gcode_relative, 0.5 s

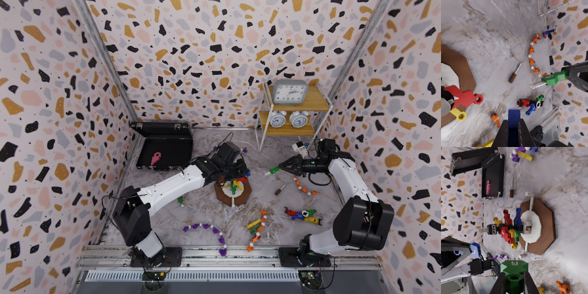R 313 -224 212, 30 80 -52, 7 -56 -83, 15. L 282 -60 220, 35 -67 -66, -9 -72 68, 11. Camera -129 62 879, 64 -2 -77, 0 -100 2

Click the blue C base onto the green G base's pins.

T1 G91 G1 X14.6 Y30.9 Z-19.5 A2.4 B34.3 C-8.0 S0.0
T2 G91 G1 X9.7 Y8.0 Z2.4 A-6.0 B0.6 C2.9 S0.0
